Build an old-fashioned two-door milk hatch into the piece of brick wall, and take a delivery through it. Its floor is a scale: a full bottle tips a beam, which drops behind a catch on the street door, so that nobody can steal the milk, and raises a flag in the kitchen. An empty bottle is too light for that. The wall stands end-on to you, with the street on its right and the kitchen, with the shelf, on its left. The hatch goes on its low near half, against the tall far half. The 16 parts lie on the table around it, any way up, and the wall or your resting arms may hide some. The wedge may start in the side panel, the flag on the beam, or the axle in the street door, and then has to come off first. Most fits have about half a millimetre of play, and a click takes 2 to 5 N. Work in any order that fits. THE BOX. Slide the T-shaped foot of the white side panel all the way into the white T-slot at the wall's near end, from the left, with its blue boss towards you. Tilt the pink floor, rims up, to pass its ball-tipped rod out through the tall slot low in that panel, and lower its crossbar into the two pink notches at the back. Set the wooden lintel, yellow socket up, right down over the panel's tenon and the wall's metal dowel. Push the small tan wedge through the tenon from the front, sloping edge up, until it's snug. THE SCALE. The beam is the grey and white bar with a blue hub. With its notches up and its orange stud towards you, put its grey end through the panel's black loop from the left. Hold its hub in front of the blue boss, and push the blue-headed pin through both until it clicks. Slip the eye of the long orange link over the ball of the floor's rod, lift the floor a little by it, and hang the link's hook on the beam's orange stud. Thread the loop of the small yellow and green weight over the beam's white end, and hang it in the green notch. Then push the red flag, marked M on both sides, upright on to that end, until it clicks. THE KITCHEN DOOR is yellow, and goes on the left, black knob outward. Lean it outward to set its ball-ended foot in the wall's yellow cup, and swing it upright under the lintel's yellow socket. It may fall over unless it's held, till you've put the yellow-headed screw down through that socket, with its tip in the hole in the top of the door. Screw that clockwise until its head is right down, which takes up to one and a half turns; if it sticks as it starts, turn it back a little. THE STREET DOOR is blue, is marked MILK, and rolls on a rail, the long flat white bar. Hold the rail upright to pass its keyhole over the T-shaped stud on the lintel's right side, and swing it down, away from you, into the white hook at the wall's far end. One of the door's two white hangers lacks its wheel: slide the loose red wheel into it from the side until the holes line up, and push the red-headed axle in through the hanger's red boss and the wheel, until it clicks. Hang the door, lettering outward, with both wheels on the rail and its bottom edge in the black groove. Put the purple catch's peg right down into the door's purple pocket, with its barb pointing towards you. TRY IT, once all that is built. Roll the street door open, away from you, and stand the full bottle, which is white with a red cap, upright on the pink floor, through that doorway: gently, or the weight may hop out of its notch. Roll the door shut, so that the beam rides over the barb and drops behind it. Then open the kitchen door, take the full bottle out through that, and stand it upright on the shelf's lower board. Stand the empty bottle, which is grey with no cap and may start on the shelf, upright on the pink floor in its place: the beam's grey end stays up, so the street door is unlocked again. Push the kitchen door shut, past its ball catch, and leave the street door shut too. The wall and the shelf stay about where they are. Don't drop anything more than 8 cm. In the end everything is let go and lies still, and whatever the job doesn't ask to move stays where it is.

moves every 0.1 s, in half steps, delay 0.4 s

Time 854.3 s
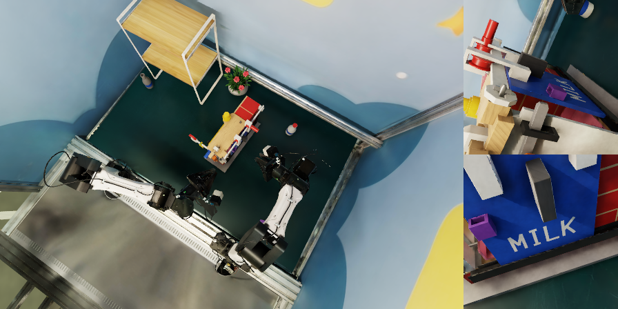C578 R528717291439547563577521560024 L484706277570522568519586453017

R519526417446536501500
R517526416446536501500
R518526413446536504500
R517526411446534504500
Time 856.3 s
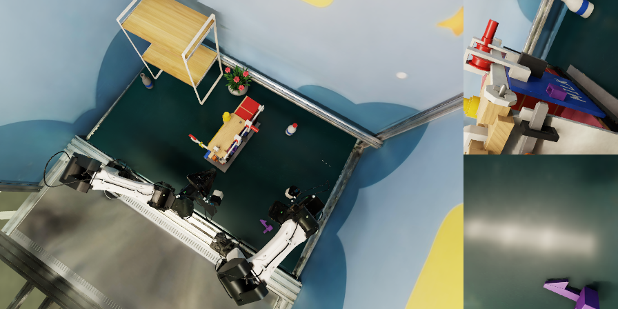C578 R543725237483598509584519449035 L484706277570522568519586453017

R508504457474514504500
R507504462475512506500
R505502466477510505500
R506502468480510506500
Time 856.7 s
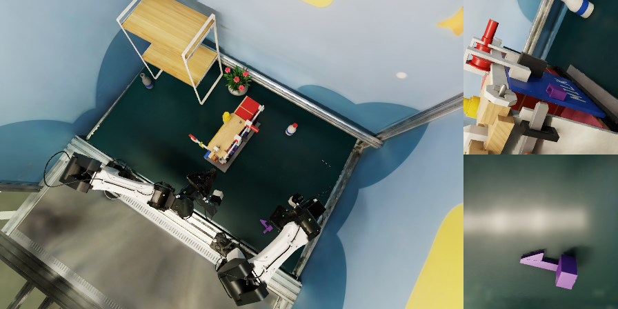C578 R545725229486599498578510438035 L484706277570522568519586453017

R506502468480510506500
R506502468480510506500
R503502472481506507500
R500500478484504505500
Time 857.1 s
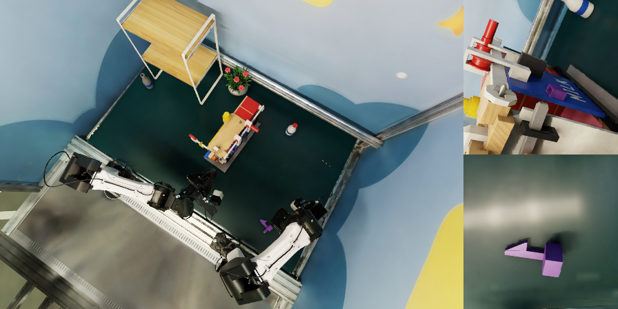C578 R546726226485599492574506433035 L484706277570522568519586453017

R500500481487502506500
R499498484488500508500
R499498487490500506500
R499498487490500506500
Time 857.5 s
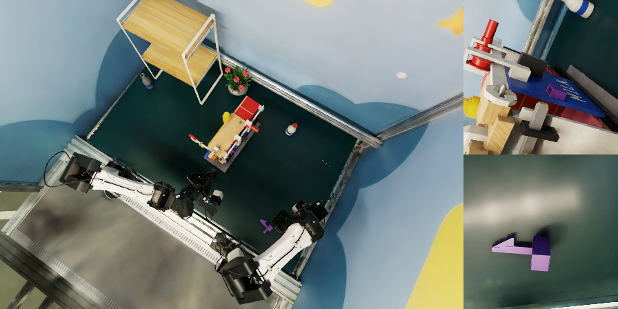C578 R547726223485598488570502429035 L484706277570522568519586453017

R499498487490500506500
R498500489492500505500
R497500492493500504500
R497500495
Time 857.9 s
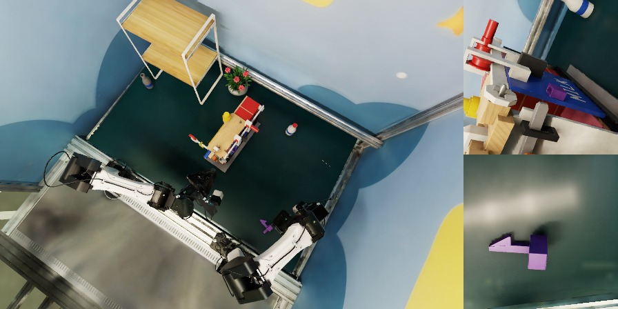C578 R547726223485598487570501428035 L484706277570522568519586453017

hold
hold
hold
hold
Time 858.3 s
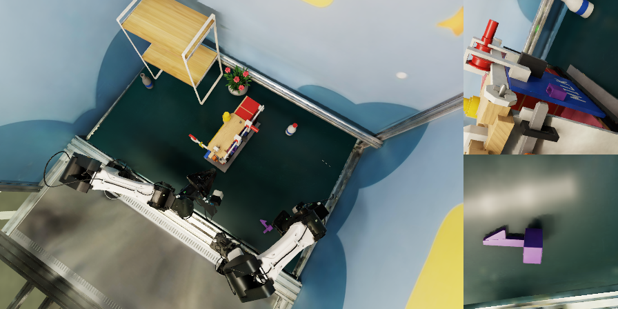C578 R547726221483597483570500428035 L484706277570522568519586453017

hold
R503530505504504495500
R505560508509510492500
R504560510509510492500
R496562505507510493500
R496556505507508493500
